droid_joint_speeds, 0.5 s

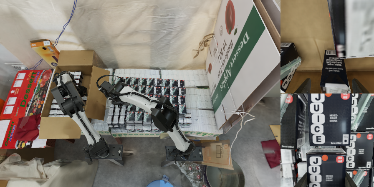R joints 58 125 110 -66 18 59, 288 132 166, 33 -4 -94, -5 -100 3, 48. L joints 32 129 93 -62 9 -50, 338 413 66, -4 -21 -98, 99 -12 -1, 61. Camera -124 21 1041, 47 1 -88, 2 -100 0

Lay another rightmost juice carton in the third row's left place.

[0.00, 0.00, 0.00, 0.01, 0.00, 0.00, 0.33, 0.00, 0.00, 0.00, 0.01, 0.00, 0.00, 0.46]
